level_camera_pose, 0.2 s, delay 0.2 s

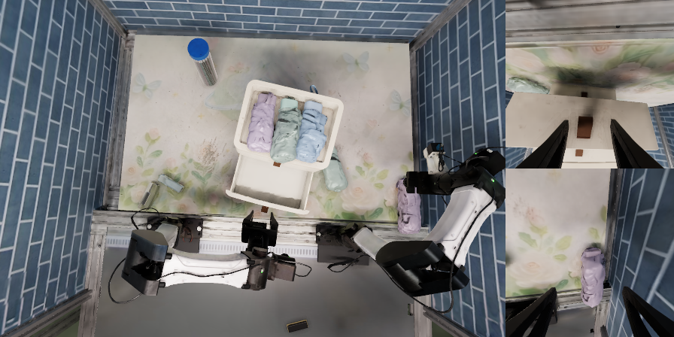R 532 783 44, 15 99 8, 99 -14 -3, 88. L 25 796 -60, 12 75 65, -99 7 11, 56. Camera 926, -1 99 11, 100 1 0
R633696261515599508599486497088 L506699235512575565401507511056

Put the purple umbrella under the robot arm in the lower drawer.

R635702254513599497599487498089
